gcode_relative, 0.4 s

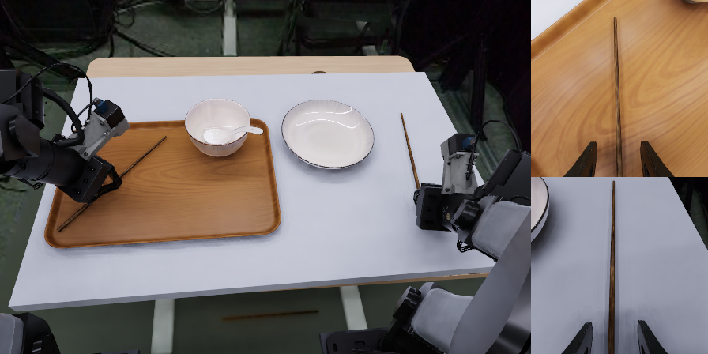R 237 -351 27, 71 -11 -69, -15 -99 1, 41. L 310 197 31, 40 -33 -85, -65 -76 -1, 41. Camera -84 -6 550, 59 -10 -80, -10 -99 5

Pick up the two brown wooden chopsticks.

T1 G91 G1 X1.0 Y-0.6 Z-8.3 A-0.1 B-0.4 C0.4 S40.1
T2 G91 G1 X-0.1 Y-0.7 Z-8.9 A0.0 B0.3 C-0.3 S40.3
